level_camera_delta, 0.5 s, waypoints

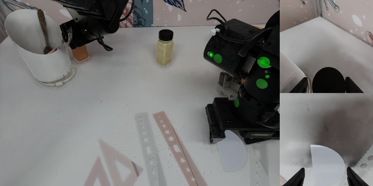R 177 339 198, -2 100 1, 100 2 -3, 70. L -207 267 516, -69 45 56, 64 3 77, 58. Camera 360, -2 71 70, 100 3 0

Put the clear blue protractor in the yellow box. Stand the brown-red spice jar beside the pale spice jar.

R502512497496499497501 L500503500499500500499
